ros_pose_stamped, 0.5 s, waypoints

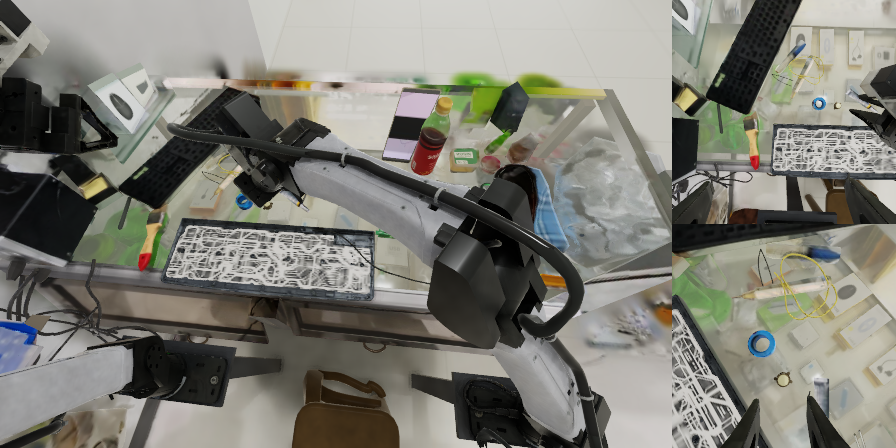R 355 197 101, 34 50 -80, 82 -57 0, 32. L 269 361 308, 47 3 -88, 2 -100 -2, 92. Camera 50 -9 555, 45 8 -89, 10 -99 -4
right_pose: {position: {x: 0.3547, y: 0.1965, z: 0.1013}, orientation: {x: -0.839, y: -0.441, z: -0.283, w: 0.147}}
right_gripper: {position: 0.0317}
left_pose: {position: {x: 0.2690, y: 0.3613, z: 0.3082}, orientation: {x: -0.970, y: -0.009, z: -0.244, w: 0.011}}
left_gripper: {position: 0.0918}

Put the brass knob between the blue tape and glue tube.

right_pose: {position: {x: 0.3539, y: 0.1956, z: 0.1131}, orientation: {x: -0.834, y: -0.442, z: -0.291, w: 0.154}}
right_gripper: {position: 0.0328}
left_pose: {position: {x: 0.2692, y: 0.3613, z: 0.3085}, orientation: {x: -0.970, y: -0.009, z: -0.244, w: 0.011}}
